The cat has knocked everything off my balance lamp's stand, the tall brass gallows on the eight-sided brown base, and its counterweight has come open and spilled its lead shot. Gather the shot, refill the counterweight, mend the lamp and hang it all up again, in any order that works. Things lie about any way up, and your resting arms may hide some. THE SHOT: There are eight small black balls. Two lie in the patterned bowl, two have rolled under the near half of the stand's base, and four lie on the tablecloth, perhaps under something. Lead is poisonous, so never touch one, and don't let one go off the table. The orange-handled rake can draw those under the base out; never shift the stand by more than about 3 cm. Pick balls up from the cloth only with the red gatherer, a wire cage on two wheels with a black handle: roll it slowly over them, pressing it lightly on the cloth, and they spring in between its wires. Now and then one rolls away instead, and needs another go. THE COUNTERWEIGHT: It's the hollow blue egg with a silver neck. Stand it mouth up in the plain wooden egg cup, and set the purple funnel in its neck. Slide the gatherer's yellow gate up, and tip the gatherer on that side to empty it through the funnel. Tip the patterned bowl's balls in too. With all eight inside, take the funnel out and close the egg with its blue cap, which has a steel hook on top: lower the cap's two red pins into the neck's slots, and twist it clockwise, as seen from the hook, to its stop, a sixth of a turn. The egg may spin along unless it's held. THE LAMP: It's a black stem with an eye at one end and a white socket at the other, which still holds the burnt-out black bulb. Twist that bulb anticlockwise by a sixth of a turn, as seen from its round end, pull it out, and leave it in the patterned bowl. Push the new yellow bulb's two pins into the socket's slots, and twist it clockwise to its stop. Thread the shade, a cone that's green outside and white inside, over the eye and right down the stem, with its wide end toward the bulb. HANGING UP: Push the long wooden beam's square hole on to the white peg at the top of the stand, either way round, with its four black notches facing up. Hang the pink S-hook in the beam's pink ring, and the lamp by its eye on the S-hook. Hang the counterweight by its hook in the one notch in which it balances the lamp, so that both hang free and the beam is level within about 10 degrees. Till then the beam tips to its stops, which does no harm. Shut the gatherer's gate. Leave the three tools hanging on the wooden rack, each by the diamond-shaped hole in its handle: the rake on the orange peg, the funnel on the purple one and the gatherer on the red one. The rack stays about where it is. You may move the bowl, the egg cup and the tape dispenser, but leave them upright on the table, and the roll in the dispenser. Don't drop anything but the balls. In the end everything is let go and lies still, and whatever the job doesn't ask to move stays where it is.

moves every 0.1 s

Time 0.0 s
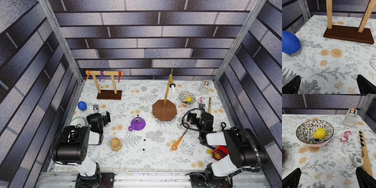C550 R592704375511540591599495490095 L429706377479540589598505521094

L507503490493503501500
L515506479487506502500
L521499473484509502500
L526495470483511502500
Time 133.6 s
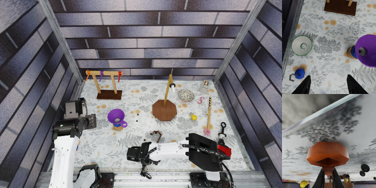C550 R517719314521590538412501547014 L430666341493582557599500512061

R501499504
R501499503
R501499503
R501499503
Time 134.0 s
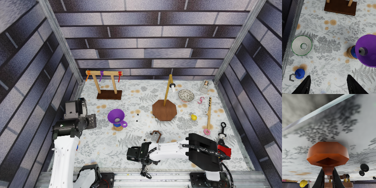C550 R517719314521590539411500547014 L430666341493582557599500512061

R501499502
hold
hold
hold
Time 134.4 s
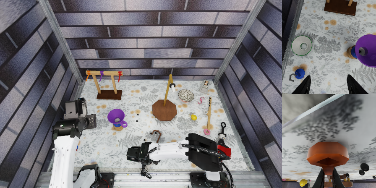C550 R517719315521589540412500547014 L430666341493582557599500512061

hold
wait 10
R501492503 L506493510506508500500
R502485505 L513485520513516500500
R500472505 L521479523520524500500
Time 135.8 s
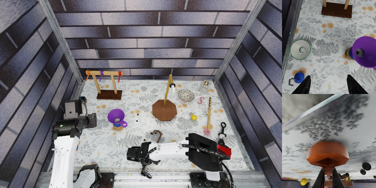C550 R517718314523589540412502547014 L432664343497579562600500505061

R497461504 L527476521524530501500
R493452503497498508490 L533480512527533502495
R491448501494497514490 L538482505528535503495
R483438503489495525490 L541487499529536504492
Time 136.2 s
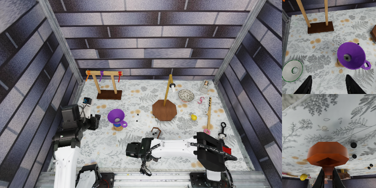C550 R515707316517591538411497546014 L440661345516562577597503478055

R472431504486494534490 L542488496530536505495
R463428508484493540490 L542491496531536505493
R456428509483493543490 L542492496533535506495
R451430513484492544490 L540493498534534506493
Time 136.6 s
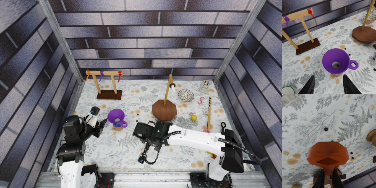C550 R508688321486596525416475548014 L451662342540541582586516451046

R448431515484491546490 L538492499536533507500
R445432520485490547490 L536490501536532507494
R444430524486490548490 L535489502536531507500
R446426526487491548490 L531487502535528507495
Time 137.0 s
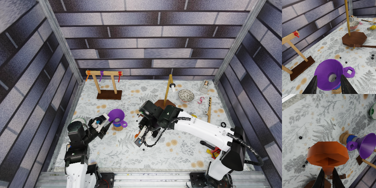C550 R497674330451586511430453554014 L460665343560521577569535437039

R449427528488492548490 L529486501534526507500
R458436524489492542490 L525485500533523506500
R466442520491492538490 L522484499532521506500
R474450512493493531490 L519486500530519505500
